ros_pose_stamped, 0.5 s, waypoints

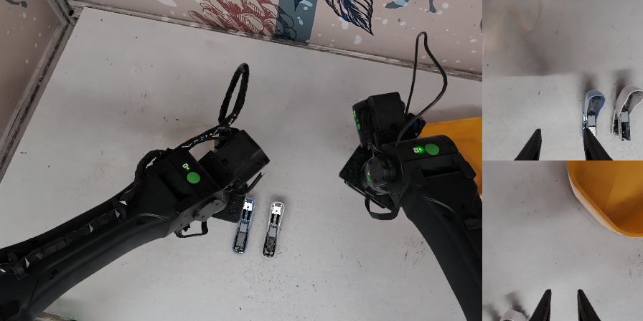R 404 -178 123, 26 -12 -96, -42 -91 0, 28. L 328 77 97, 25 -4 -97, -6 -100 2, 44. Camera 157 5 760, 35 7 -93, 21 -98 0
right_pose: {position: {x: 0.4036, y: -0.1780, z: 0.1234}, orientation: {x: 0.967, y: -0.213, z: 0.140, w: 0.032}}
right_gripper: {position: 0.0277}
left_pose: {position: {x: 0.3278, y: 0.0773, z: 0.0968}, orientation: {x: 0.992, y: -0.029, z: 0.124, w: 0.015}}
left_gripper: {position: 0.0436}

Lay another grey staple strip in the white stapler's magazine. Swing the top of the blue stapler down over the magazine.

right_pose: {position: {x: 0.4433, y: -0.2369, z: 0.1230}, orientation: {x: 0.942, y: -0.263, z: 0.198, w: 0.061}}
right_gripper: {position: 0.0286}
left_pose: {position: {x: 0.3386, y: 0.0254, z: 0.0780}, orientation: {x: 1.000, y: -0.011, z: 0.021, w: 0.005}}
left_gripper: {position: 0.0434}
